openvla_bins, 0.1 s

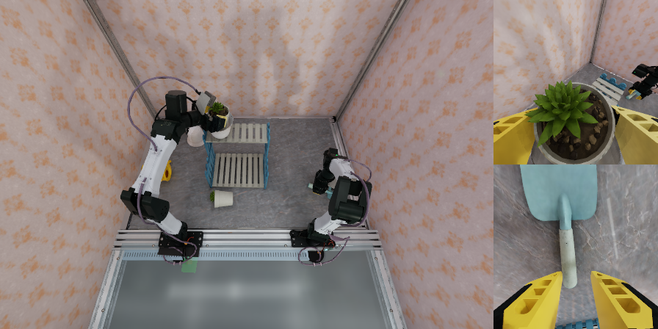R 358 114 1019, -4 52 85, -35 79 -50, 39. L -118 -205 801, 70 -33 64, 67 61 -42, 86. Camera 985, -1 -50 -87

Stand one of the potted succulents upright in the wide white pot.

128 129 129 128 127 128 99 128 129 130 127 128 128 204
